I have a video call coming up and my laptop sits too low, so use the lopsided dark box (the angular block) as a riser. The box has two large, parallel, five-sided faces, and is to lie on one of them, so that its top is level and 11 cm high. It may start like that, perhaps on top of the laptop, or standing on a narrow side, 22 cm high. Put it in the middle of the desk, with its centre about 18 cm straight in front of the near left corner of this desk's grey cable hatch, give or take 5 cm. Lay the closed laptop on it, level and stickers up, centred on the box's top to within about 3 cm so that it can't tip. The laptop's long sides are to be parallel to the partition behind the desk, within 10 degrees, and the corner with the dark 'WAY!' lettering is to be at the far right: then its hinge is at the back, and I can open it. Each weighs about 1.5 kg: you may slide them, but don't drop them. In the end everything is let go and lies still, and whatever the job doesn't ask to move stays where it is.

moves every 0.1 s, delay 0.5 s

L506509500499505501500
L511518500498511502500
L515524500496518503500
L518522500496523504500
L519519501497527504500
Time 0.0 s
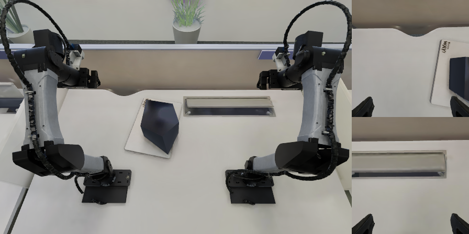C559 R588631368500589546600501499093 L411629367499587549600501500093

L520521501497528504500
L520524501496529503500
L520525501496530502500
L520525502496530502500
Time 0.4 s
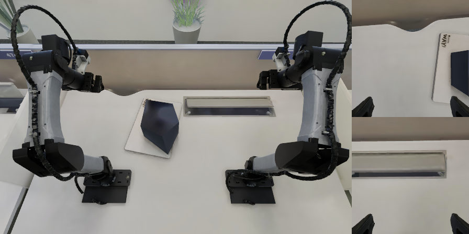C559 R588631368500589546600500499093 L414636367503590544599503488093

L521526501496531501500
L522526500497531501500
L522526500497531500500
L522526499497531499500
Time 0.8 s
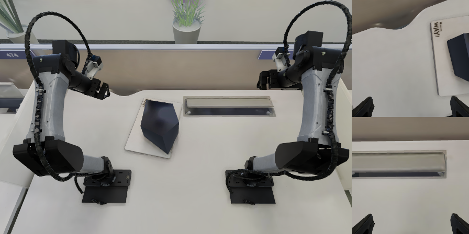C559 R588631368500589546600500499093 L419643367510592539593505463093

L522525500498531499500
L522526499498531498500
L523526498498531497500
L523526498498531497500
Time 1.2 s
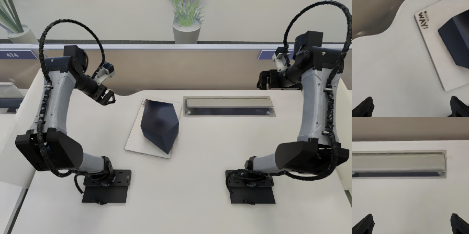C559 R588631368500589546600501499093 L424651368518593531579505439093

L523526497498531496500
L523526496498531495500
L523526495498530494500
L524526495498530494500
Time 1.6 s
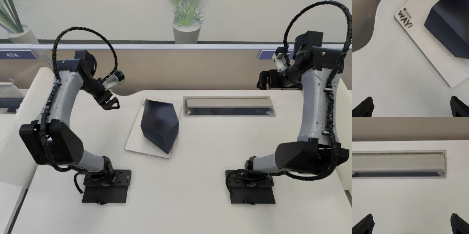C559 R588631368500589546600500499093 L429659369525594523559504419093

L524526494499530493500
L525528494499528493500
L524527493499525493500
L522524493499521494500
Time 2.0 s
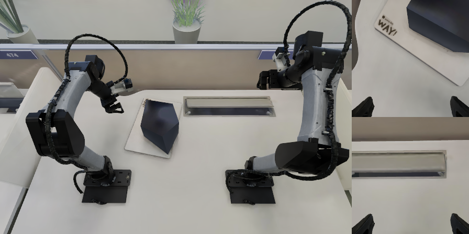C559 R588631368500589546600500499093 L434668370531594514534503406093

L519519494499515494500
L516515493498510495500
L514513493497507496500
L513512492497506496500
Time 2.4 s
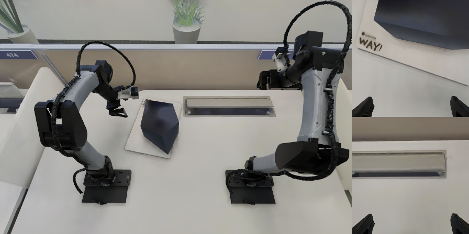C559 R588631368500589546600500499093 L441678370536593504506502400093

L512511491496505496500
L511511490496504496500
L511510490495504497500
L511510490495504497500
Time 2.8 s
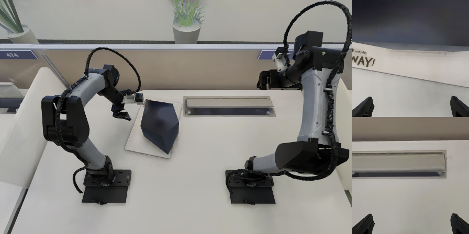C559 R588631368500589546600500499093 L445682371538593502496504400093

L509508490495503497500
L507506490495502497500
L506504490495502497500
L506503490495502497500
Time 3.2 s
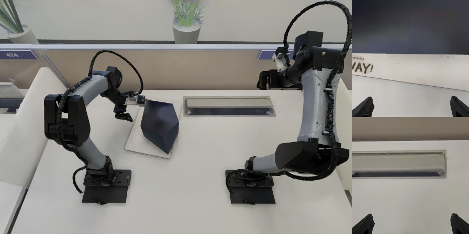C559 R588631368500589546600500499093 L446684371538592502494504400093

L505503489495502497500
L505503489494502497500
L505503489495502497500
L504502491496501498500
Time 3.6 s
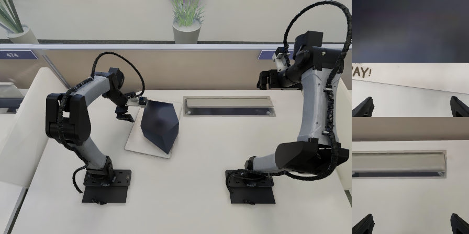C559 R588631368500589546600500499093 L447686371538592501492505400093

L502500493497500499500
L500499496
L499499498
hold
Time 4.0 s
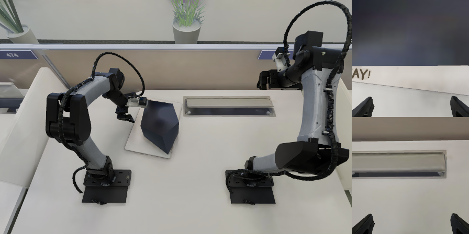C559 R588631368500589546600500499093 L448686370540592499491503400093

hold
hold
hold
hold
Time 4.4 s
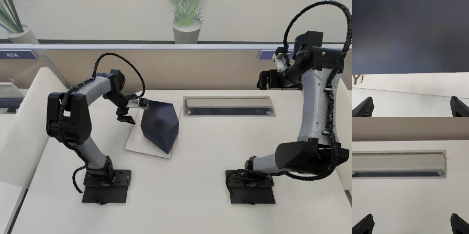C559 R588631368500589546600500499093 L449687368541591496491500400093

hold
L507504499500501500500
L514509497
L520511495
L523511496
L521506500
L519502502503498500500
L519499501503497498500
L522497499502498496500
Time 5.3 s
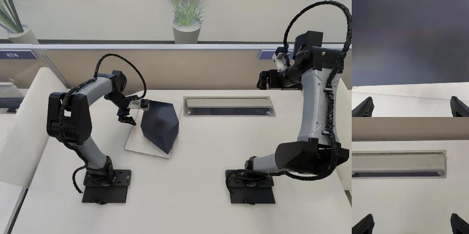C559 R588631368500589546600500499093 L452689366541591494488498401093

L530494496502499494500
L538492493502501492500
L545489490501500490500
L549487490501500488500
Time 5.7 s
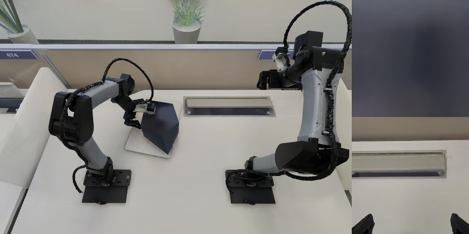C559 R588631368500589546600500499093 L457691364539592493490497401093

L549487491501498488500
L549487493502497488500
L549487494502496489500
L549486496503496490500
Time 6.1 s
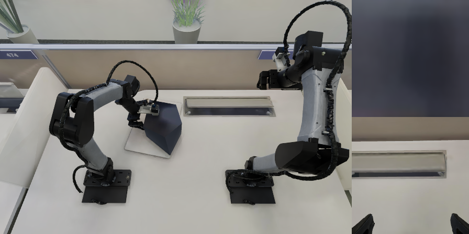C559 R588631368500589546600500499093 L463691362539592494490498401093

L548487497503496490500
L547488499504495491500
L544489501504494492500
L544489503504494493500
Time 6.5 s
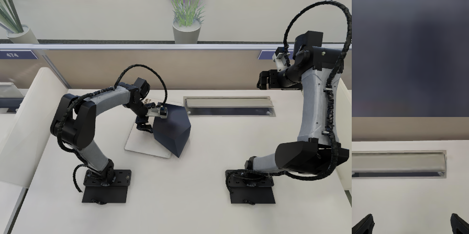C559 R588631368500589546600500499093 L475691357541591493491497400093

L545489505505494493500
L547488507505494493500
L549487509506494492500
L551486510506494491500
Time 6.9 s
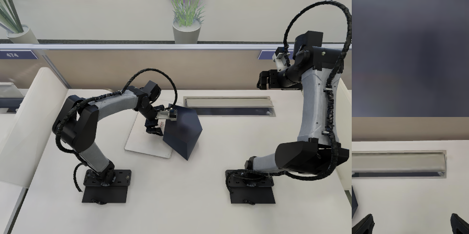C559 R588631368500589546600500499093 L484690354544590494493496400093

L553486511507494491500
L554485512507494491500
L555484512508495490500
L555483512508495490500
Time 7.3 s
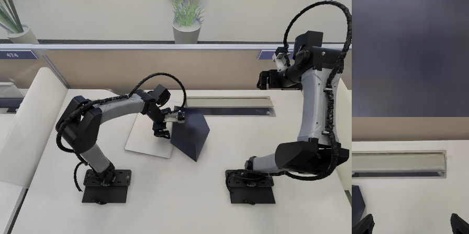C559 R588631368500589546600500499093 L494690350543590495497495400093

L556483512508495489500
L559482512508495489500
L560482511508495488500
L560482511507495488500
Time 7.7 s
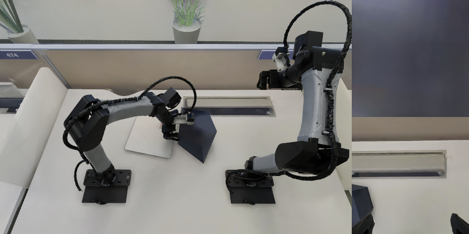C559 R588631368500589546600500499093 L502690348542591496501495400093

L560481511507495487500
L560481511507495487500
L559481511508495487500
L558481511508495487500
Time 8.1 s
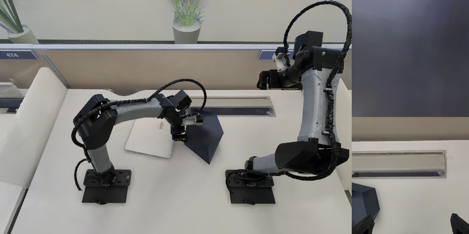C559 R588631368500589546600500499093 L511691347541591498505496400093

L555481512507495487500
L553480512507495487500
L549480512507496488500
L545480512507496488500
